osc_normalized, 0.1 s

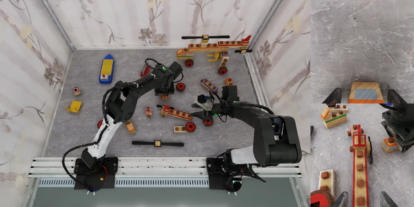R 251 -155 87, 19 85 -48, 98 -21 1, 42. L 400 -13 16, 26 3 -97, 10 -99 0, 57. Camera -127 9 879, 47 2 -88, 1 -100 -2

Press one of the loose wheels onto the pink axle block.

[0.000, 0.000, 0.000, 0.000, 0.000, 0.000, 0.12, 0.000, 0.000, 0.000, 0.000, 0.000, 0.000, -0.11]
